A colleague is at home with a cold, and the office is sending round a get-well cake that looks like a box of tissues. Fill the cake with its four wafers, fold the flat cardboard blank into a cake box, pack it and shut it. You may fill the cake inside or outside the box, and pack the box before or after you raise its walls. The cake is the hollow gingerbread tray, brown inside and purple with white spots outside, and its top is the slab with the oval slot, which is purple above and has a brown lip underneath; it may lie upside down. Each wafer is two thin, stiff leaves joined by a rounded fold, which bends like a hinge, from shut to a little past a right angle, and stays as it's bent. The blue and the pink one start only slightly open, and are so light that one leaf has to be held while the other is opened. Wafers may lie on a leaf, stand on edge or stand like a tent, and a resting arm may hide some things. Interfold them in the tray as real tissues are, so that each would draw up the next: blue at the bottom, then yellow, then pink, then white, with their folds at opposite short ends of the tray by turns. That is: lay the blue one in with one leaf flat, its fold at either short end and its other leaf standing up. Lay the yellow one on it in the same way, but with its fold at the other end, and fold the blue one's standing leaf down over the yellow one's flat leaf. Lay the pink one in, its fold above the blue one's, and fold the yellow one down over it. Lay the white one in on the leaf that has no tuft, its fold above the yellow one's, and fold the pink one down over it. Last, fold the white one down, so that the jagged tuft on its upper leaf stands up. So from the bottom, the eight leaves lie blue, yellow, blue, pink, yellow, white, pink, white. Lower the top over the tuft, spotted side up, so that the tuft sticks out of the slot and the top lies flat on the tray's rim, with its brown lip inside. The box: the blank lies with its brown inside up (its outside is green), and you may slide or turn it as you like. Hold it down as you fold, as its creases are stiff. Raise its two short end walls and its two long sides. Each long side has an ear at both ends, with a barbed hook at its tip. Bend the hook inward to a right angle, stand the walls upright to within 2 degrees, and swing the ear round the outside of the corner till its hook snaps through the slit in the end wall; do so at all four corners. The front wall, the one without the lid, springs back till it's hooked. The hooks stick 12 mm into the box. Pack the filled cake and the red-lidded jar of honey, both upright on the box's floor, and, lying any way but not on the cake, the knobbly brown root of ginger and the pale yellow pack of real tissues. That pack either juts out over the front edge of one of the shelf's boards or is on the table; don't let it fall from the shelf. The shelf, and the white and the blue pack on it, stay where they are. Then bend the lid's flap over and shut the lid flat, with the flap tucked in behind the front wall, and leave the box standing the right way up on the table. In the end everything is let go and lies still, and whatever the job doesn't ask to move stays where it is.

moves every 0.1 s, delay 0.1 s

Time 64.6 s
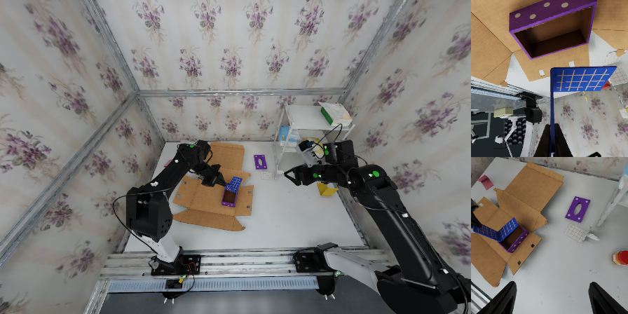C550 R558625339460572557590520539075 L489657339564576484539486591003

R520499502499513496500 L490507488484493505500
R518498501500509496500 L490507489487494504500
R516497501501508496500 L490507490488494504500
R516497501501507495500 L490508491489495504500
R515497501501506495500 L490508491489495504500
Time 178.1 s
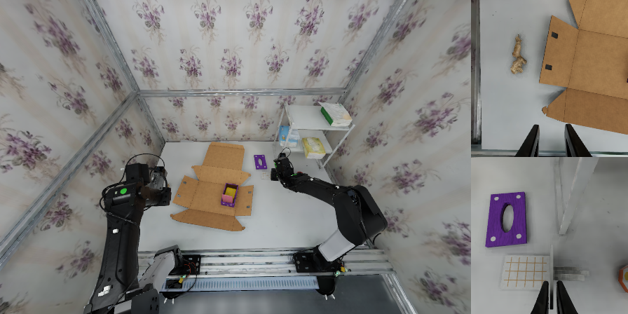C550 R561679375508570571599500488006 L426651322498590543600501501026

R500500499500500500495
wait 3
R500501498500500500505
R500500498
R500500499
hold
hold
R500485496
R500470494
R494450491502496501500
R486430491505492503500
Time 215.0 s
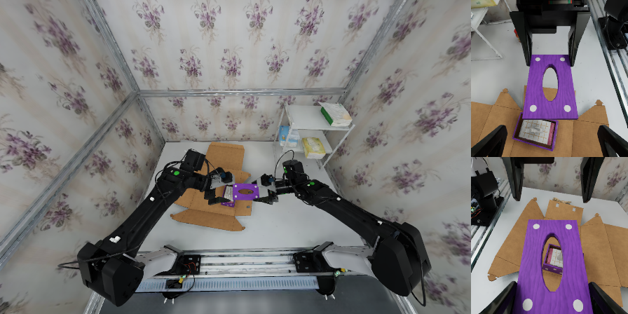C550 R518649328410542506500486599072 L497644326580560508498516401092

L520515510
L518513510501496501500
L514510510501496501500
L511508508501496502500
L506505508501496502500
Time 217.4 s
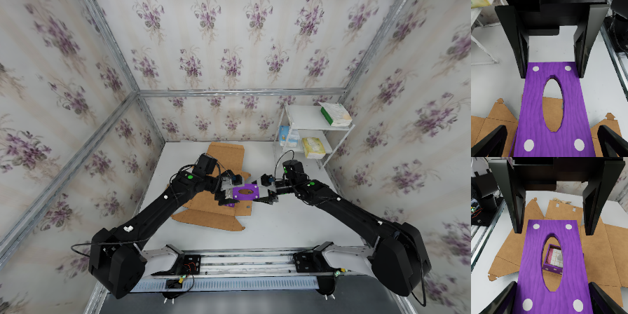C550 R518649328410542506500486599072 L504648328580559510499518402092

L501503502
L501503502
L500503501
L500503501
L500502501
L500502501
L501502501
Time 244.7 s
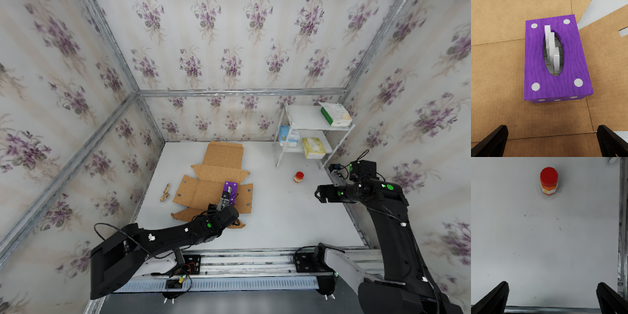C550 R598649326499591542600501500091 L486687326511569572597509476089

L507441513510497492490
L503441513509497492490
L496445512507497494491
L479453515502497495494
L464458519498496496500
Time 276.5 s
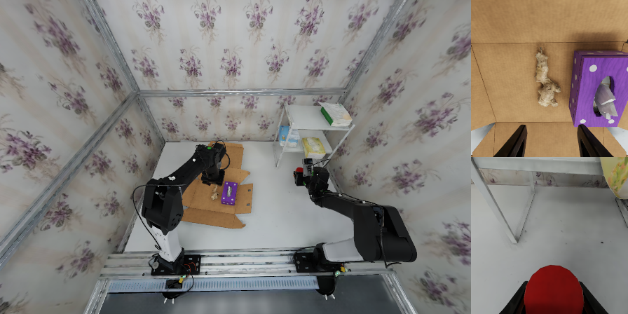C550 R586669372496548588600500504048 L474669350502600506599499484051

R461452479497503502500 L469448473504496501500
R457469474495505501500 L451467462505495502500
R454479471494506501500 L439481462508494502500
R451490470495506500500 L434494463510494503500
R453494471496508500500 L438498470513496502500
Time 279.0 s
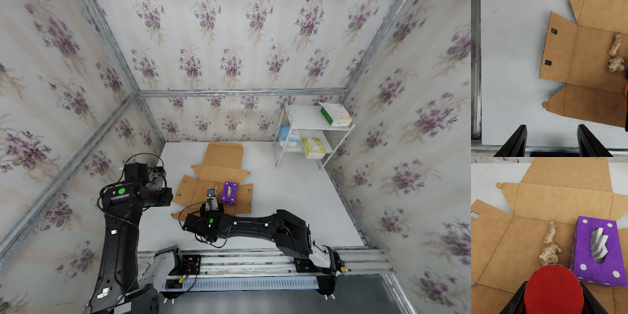C550 R473676329495554584600504503048 L426650321498590543600500503051

R508522504505503497500 L499503503
R509520505505503496500 L500502502
R509516507505502496500 L500502502
R509513509505502496500
R510512509505502495500
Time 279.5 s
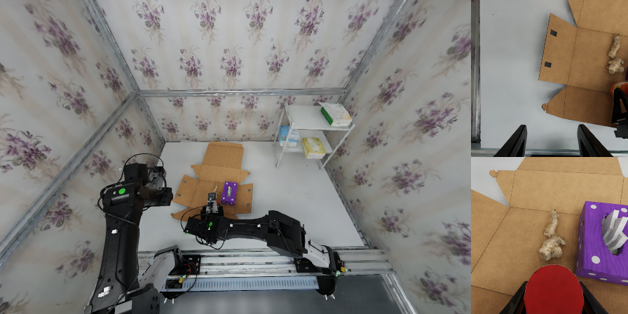C550 R472684329495553585600506503048 L426650322499590543600500502051

R510511508504502494500
R511510507504502494500
R513510507504502493500
R513508506504503493500
R513506506504503492500
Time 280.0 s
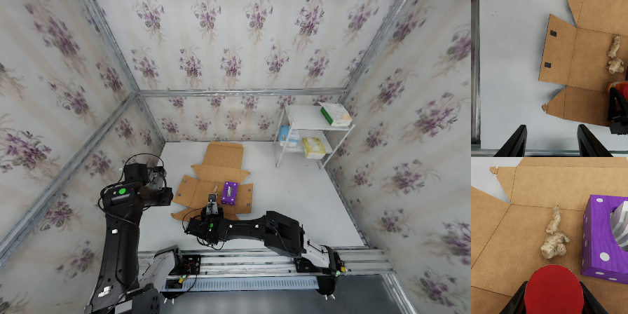C550 R471687329493552585600508503048 L426650322499590544600500502051

R513504506504503492500
R513503506503502493500
R512503505503502493500
R512503505503502493500
R513503505503502493500
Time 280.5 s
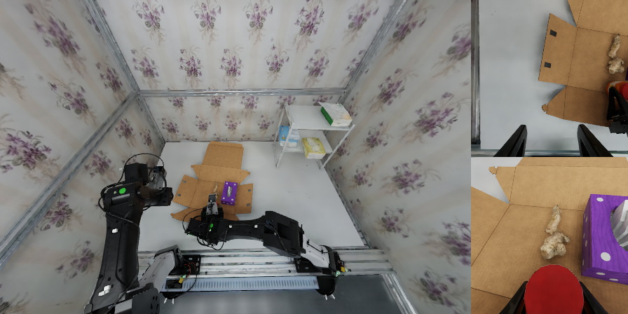C550 R472687329493552585600508503048 L426651322499590543600500502051

R513503505503502493500
R513503505503502492500
R513503505503502492500
R513503505502502492500
R513503505503502492500
R513503505503502492500
R512501506503502492500
R511498507503503492500
R511496507503503492500
R510495507503503492500
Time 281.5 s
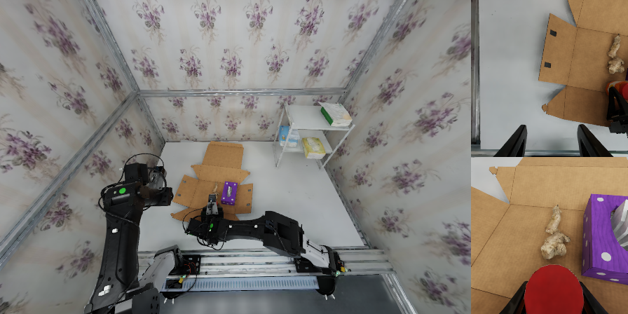C550 R471687329493552585600508503048 L426651322499590543600500502051

R511495507503503493500
R511497507503503493500
R512498507503503493500
R512498507503502493500
R512498506503502493500
R511498506503502493500
R511498506503502493500
R511498506503502493500
R511498506503502493500
R511498506503502493500
R511498506503503493500
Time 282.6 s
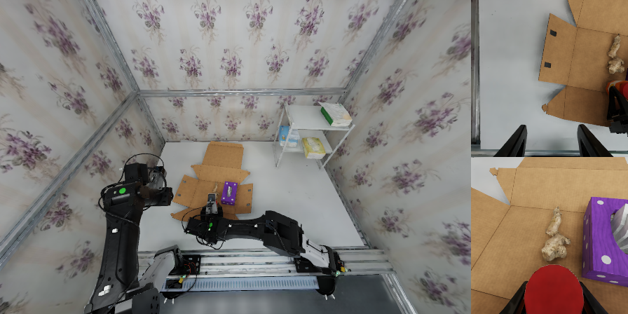C550 R471687330494552585600507503048 L426651322499590543600500502051

R510498505503502494500
R508498504502502495500
R506499502502501496500
R505499502502501497500
R504499502502501497500
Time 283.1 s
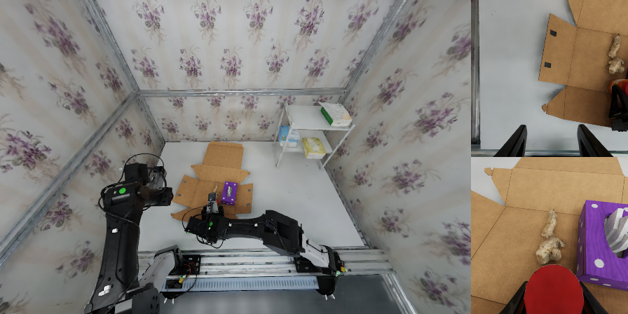C550 R473686331497551586600503502048 L426651322499590543600500502051

R504499502502501497500
R504499502502501497500
R504499502502501497500
R504499502502501498500
R504500501
R503500501
R502501501
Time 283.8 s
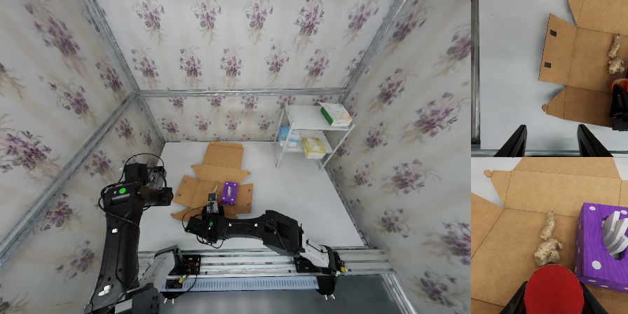C550 R473686331497550587600502502048 L426651322499590543600500502051

R502501500
R502501500
R502501500
R502501500
R502501500
R502501500
R502501500
R502501500
R501504500
R501506500
R501508501
R501509501
R501507501
R501505501
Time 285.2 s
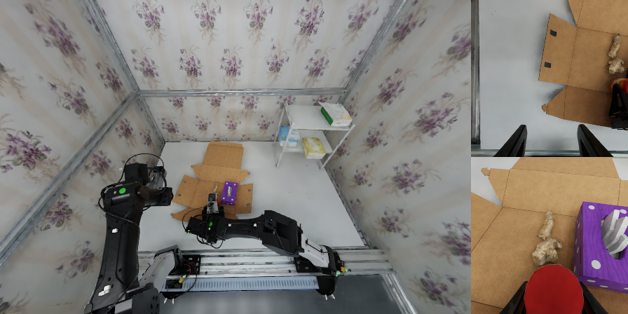C550 R474687331498549587600501501048 L426651322499590543600500502051

R500504500
R500504500
R500504500
R500503500
R500503500
R500503500
R500503500
R500503500
R500503500
R501502500
R500502500
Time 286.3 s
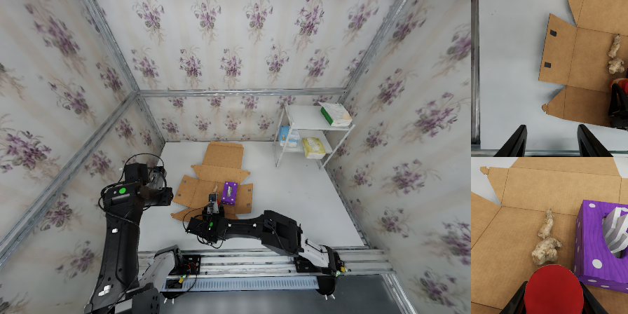C550 R474688331498549587600501501048 L426651322499590543600500502051

R500501500500500500514
R500500500500500500510
R500500500499500500506
hold
hold
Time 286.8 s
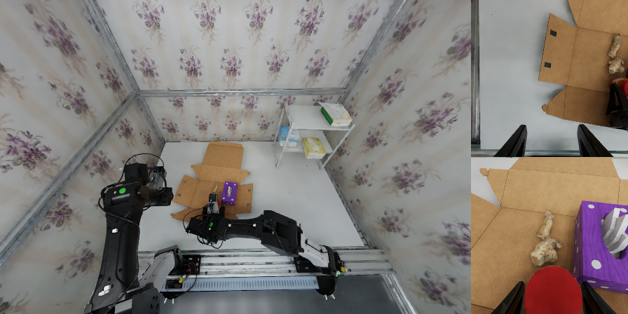C550 R474688332499548587600501501058 L426651322499590543600500502051

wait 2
R499502499
R499502499
R499492497
R499483494
R499474492
R498465491
R497460490499500503500
R498456490500500504500
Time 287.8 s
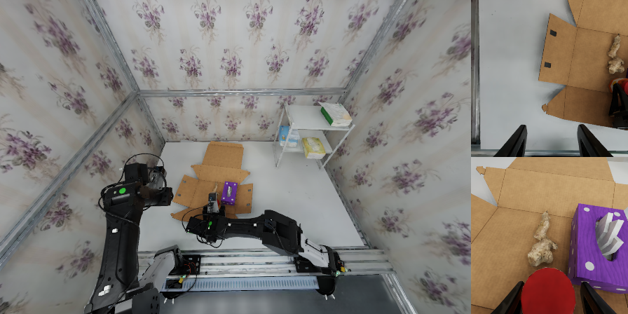C550 R475686332501549587600497500058 L426651322499590543600500502051

R497458490500499505500
R498464490500499505500
R498471492500499505500
R498476493500500504500
R497478494500500505500
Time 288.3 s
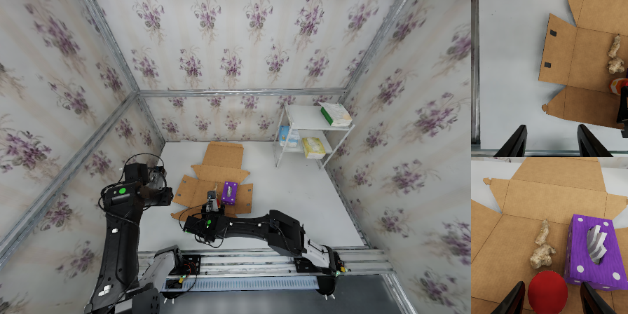C550 R475679330502550587600497500058 L426651322499590543600500502051

R496478494500499505500
R496480494500499505500
R496480494500499505500
R496481494500499505500
R496481494500499505500
R496481494501499505500
R496480494501499505500
R496481494500499505500
R496480494500499505500
R496480494501499505500
R496480494501499505500
R500500500500500500500
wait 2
R498499497
R498486493500499500532
R499474490500499500532
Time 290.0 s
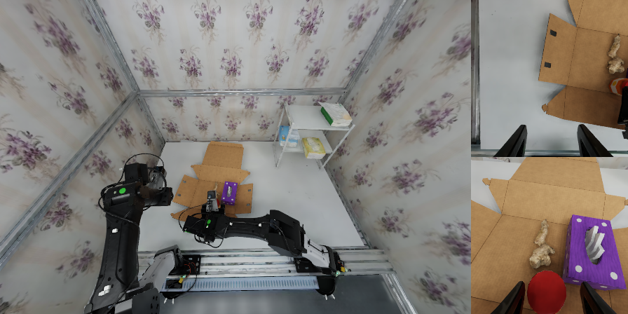C550 R475679330502550587600496500072 L426651322499590543600500502051

R502460489500500501517
R505451487501501503500
R519445491503502508500
R532440497505504513500
R547442506508507519500
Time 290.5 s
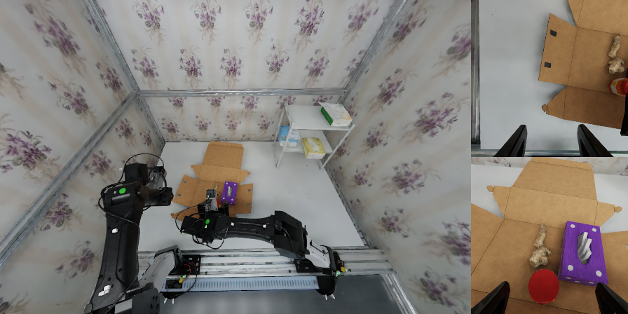C550 R480668327503550587600496499089 L426651322499590543600500502051

R550448512510508524500
R553461518511510527500
R553469522511510529500
R551475521512510531500
R549477520512509532500
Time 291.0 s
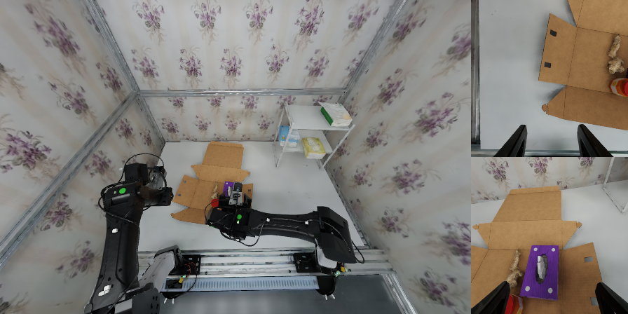C550 R502658332503542591598516490089 L426651322499590543600500502051

R548478520513509533500
R548479521513508532500
R548479521514508532500
R547479521514507531500
R546480520514506532500
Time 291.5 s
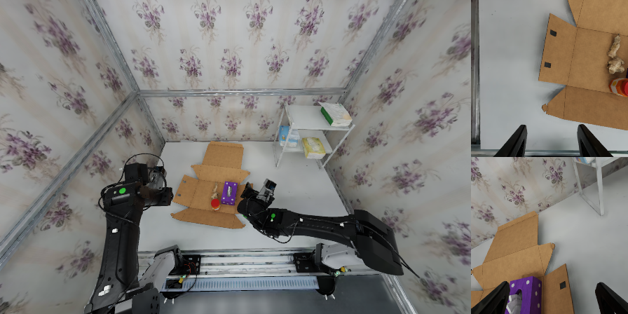C550 R530657340507529595584549479089 L426651322499590543600500502051

R545480520514505531500
R545481519514504531500
R544481519515503531500
R543481519515502530500
R543481519516501530500
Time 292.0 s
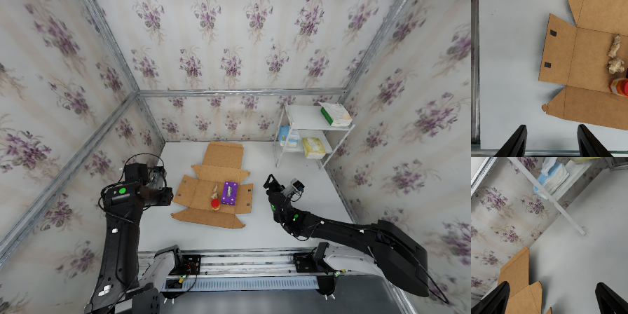C550 R556657348516519597562574475089 L426651322499590543600500502051

R542480519517500530500
R542481519518499530500
R541480519518498530500
R540480519519498530500
R536480518519497528500
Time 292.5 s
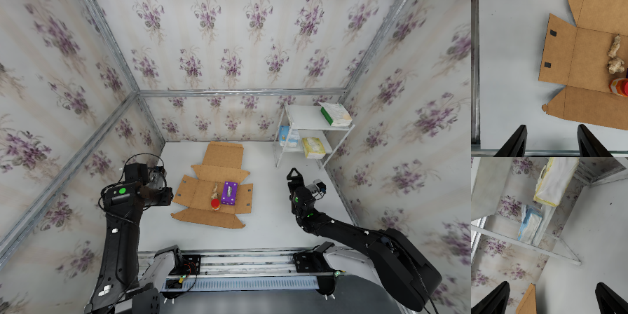C550 R579656355526512596536591479089 L426651322499590543600500502051

R533482517518496526500
R526484515516495522500
R521484514515495520500
R513484512514494516500
R509483511513494514500
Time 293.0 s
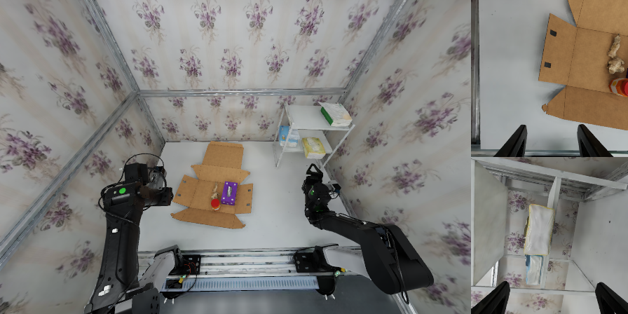C550 R599657360533508594508599489089 L426651322499590543600500502051

R502480509513494510500
R498478508512494507500
R494478507511493505500
R493478506510494503500
R492479505509494502500
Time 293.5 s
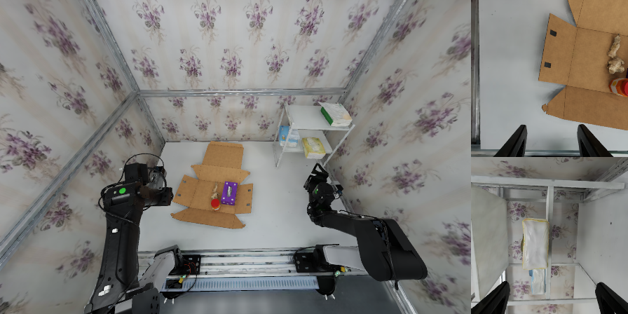C550 R602657361533507594500600493089 L426651322499590543600500502051

R491480505508494501500
R492481505508495501500
R492481505508495501500
R492481504508495501500
R492480504507495501500
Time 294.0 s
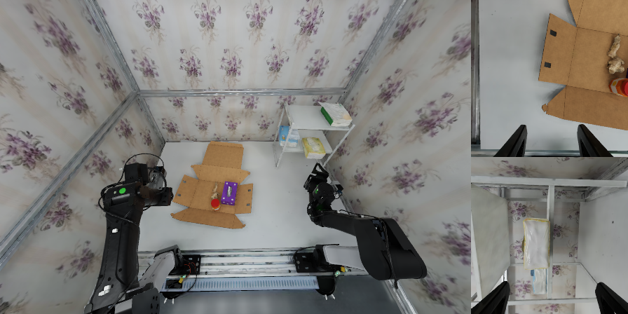C550 R602657362532506595499600494089 L426651322499590543600500502051

R492480504507495501500
R492480504507495501500
R492481504507495501500
R492482504507495501500
R493483503507495501500
R494484502506496500500
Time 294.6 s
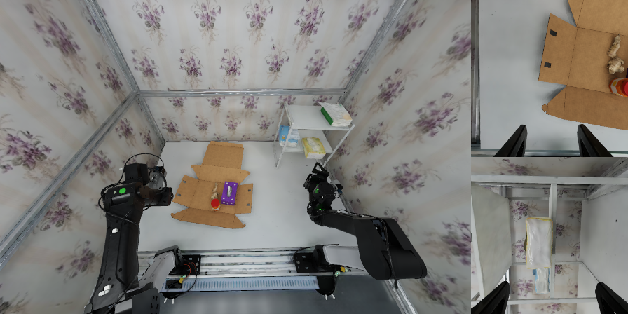C550 R602656362531505595498600495089 L426651322499590543600500502051

R494484502506496500500
R495485502506497500500
R495484502506497500500
R495485502506497500500
R495485502506497500500
R495485502506497500500
R495485502506497500500
R495485502506497500500
R495486501505497500500
